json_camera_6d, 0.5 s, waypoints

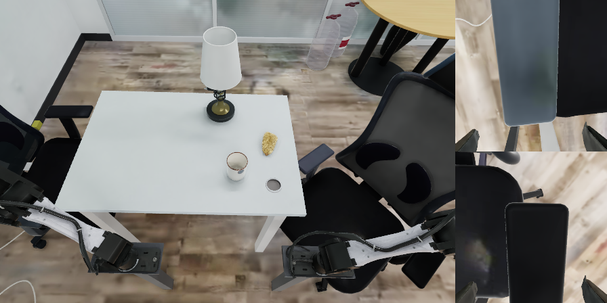R 784 344 919, 17 40 90, 62 66 -42, 91. L -784 235 983, -23 52 82, 14 -82 55, 91. Camera 883, 2 -55 -83
{"right": {"position": [0.784, 0.344, 0.919], "rotation": [0.762, -0.633, 0.138, 0.624, 0.660, -0.418], "gripper": 0.091}, "left": {"position": [-0.784, 0.235, 0.983], "rotation": [-0.964, -0.239, -0.115, 0.137, -0.822, 0.553], "gripper": 0.091}}

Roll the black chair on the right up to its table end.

{"right": {"position": [0.803, 0.378, 0.980], "rotation": [0.764, -0.630, 0.141, 0.622, 0.662, -0.418], "gripper": 0.092}, "left": {"position": [-0.784, 0.235, 0.983], "rotation": [-0.964, -0.240, -0.115, 0.139, -0.821, 0.553], "gripper": 0.092}}
